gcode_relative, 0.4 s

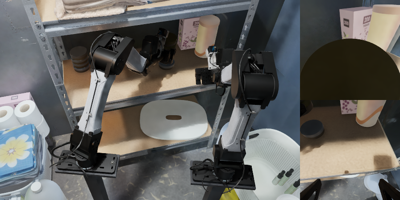R 420 -194 84, 75 19 -63, 24 -97 0, 94. L 559 -13 104, 88 -40 -26, -42 -91 0, 78. Camera -417 -24 823, 67 6 -74, 9 -100 0

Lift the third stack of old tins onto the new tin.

T1 G91 G1 X0.0 Y0.0 Z0.0 A0.0 B0.0 C0.0 S94.6
T2 G91 G1 X-0.9 Y-0.2 Z-26.5 A0.0 B0.0 C0.0 S66.9
